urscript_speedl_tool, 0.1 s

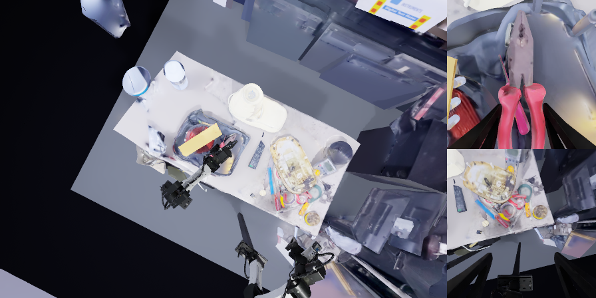R 389 1091 -436, 32 87 38, 77 -1 -63, 94. L -10 1355 52, 19 89 42, 71 17 -68, 63. Camera 1416, 0 100 4, 100 0 0

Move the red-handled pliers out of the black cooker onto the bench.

speedl(in_tool([0.000, 0.000, 0.000, 0.00, 0.00, 0.00]), a=5) # right
rq_move(0) # right
speedl(in_tool([0.030, -0.015, -0.073, 0.00, -0.05, 0.01]), a=5) # left
rq_move(195) # left
